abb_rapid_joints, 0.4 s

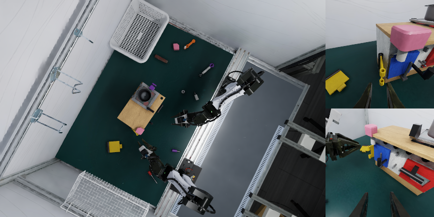R joints 68 80 35 21 28 11, 223 29 156, 75 56 -35, 60 -80 1, 36. L joints -3 70 12 45 20 3, 330 227 135, 89 -40 -21, -41 -91 -1, 26. Camera 286 43 1378, 2 -4 -100, -89 -46 0
T_ROB_R: MoveAbsJ [67.6,80.0,34.6,21.0,28.3,11.1], vmax, fine, tool0;
T_ROB_R: g_MoveTo 35.9;
T_ROB_L: MoveAbsJ [-3.4,70.0,11.6,44.7,20.3,2.7], vmax, fine, tool0;
T_ROB_L: g_MoveTo 25.6;

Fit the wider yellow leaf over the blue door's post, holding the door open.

T_ROB_R: g_MoveTo 36.1;
T_ROB_L: MoveAbsJ [-2.8,69.9,11.5,43.0,21.8,3.0], vmax, fine, tool0;
T_ROB_L: g_MoveTo 25.4;
